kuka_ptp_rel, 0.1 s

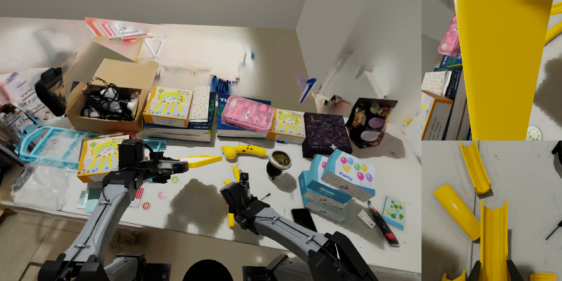R joints 38 74 32 -21 30 33, 264 -133 57, 62 -15 -77, -10 -99 12, 23. L joints -1 69 50 -24 39 78, 326 119 207, 57 -64 -52, -75 -15 -64, 11. Camera -72 10 849, 62 -1 -79, 2 -100 3

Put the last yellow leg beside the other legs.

R: PTP_REL {A1 -1.37, A2 1.34, A3 -0.10, A4 0.35, A5 -1.68, A6 1.56}
R: GRIP(0.0)
L: PTP_REL {A1 -3.29, A2 -4.33, A3 -4.48, A4 2.12, A5 -5.19, A6 -0.90}
L: GRIP(0.0)
